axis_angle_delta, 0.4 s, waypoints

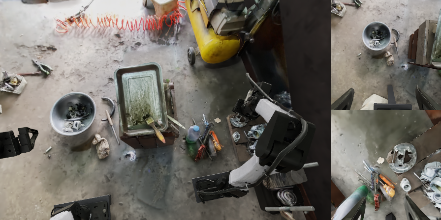R 320 -485 302, 21 -10 -97, -59 -81 -4, 54. L 275 338 643, 48 1 -88, 0 -100 -1, 92. Camera 109 -66 1156, 31 -6 -95, -18 -98 0

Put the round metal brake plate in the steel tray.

right position: 1.9 -6.1 -12.9; rotation: 0.02 0.26 -0.97 12.6; gripper: 5.4
